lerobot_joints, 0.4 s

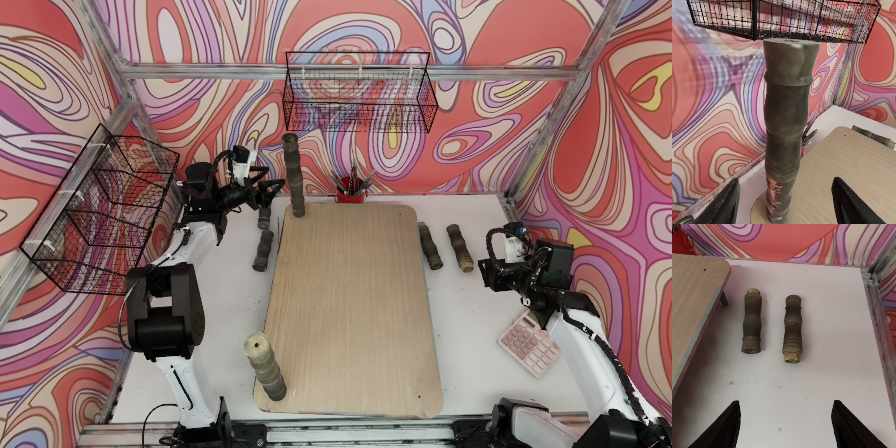R joints -11 63 45 -22 -12 -11, 336 -330 191, 78 7 -63, 9 -100 0, 65. L joints 3 110 82 19 52 2, 537 205 288, 66 -75 -10, -74 -66 9, 63. Camera -112 61 894, 63 -2 -78, -2 -100 1
{"right_j1.pos": -10.8, "right_j2.pos": 63.4, "right_j3.pos": 45.2, "right_j4.pos": -21.7, "right_j5.pos": -11.9, "right_j6.pos": -10.8, "right_grip.pos": 72, "left_j1.pos": 3.3, "left_j2.pos": 109.6, "left_j3.pos": 82.2, "left_j4.pos": 18.9, "left_j5.pos": 52.2, "left_j6.pos": 2.3, "left_grip.pos": 70}

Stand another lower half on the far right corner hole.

{"right_j1.pos": -10.8, "right_j2.pos": 63.4, "right_j3.pos": 45.2, "right_j4.pos": -21.7, "right_j5.pos": -11.9, "right_j6.pos": -10.8, "right_grip.pos": 73, "left_j1.pos": 5.0, "left_j2.pos": 101.0, "left_j3.pos": 71.8, "left_j4.pos": 8.4, "left_j5.pos": 43.3, "left_j6.pos": 6.5, "left_grip.pos": 64}
